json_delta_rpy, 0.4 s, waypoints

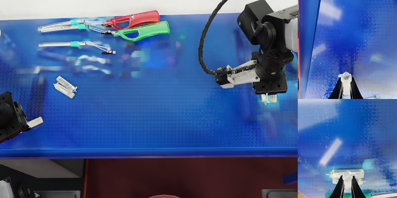R 277 -234 26, -1 -17 -99, 100 -4 0, 13. L 194 347 16, 7 -14 -99, 90 44 0, 13. Camera -32 15 702, 39 4 -92, 0 -100 -5

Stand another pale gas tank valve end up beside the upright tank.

{"right": {"position": {"x": -0.1, "y": 29.3, "z": 47.6}, "rotation": {"roll": 11.6, "pitch": -5.4, "yaw": -6.4}, "grip": 0.00}, "left": {"position": {"x": 17.5, "y": -55.4, "z": 52.9}, "rotation": {"roll": 1.4, "pitch": -14.4, "yaw": -22.3}, "grip": 0.00}}
